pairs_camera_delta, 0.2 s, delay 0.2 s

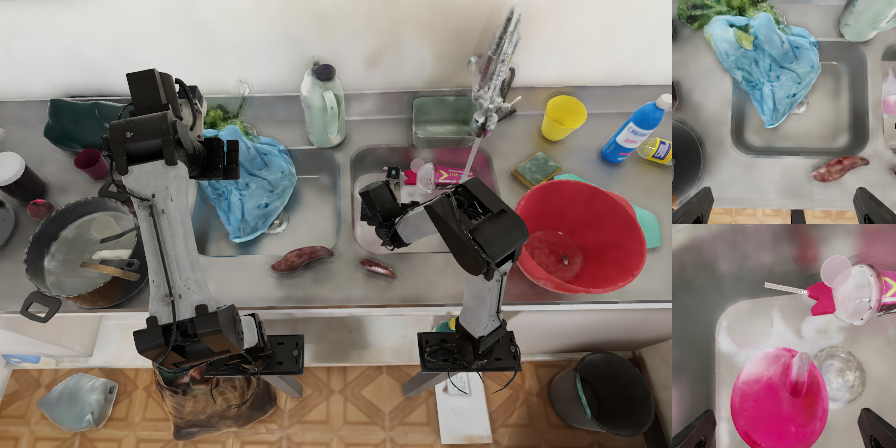R 141 -50 1042, 14 -32 94, 99 11 -11, 95. L -231 -107 716, -1 -4 100, 100 -2 0, 95. Camera 1037, -2 -47 -89

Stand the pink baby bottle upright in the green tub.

R: position x=-3 y=-12 z=+14 rotation rx=+1.0 ry=-1.3 rz=-0.5
